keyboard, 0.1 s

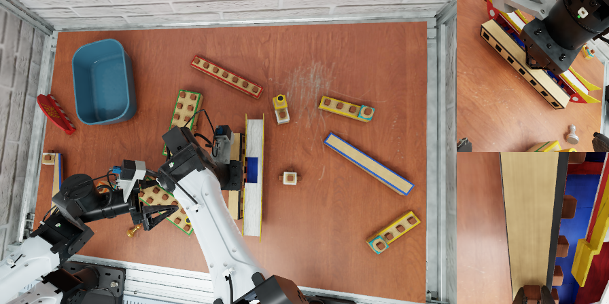R -96 643 3, 22 98 -1, 97 -22 -3, 13. L -244 584 -37, 88 43 20, 44 -56 -71, 93. Camera 696, -16 98 10, 99 17 0

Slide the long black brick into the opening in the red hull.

R> f1 x13
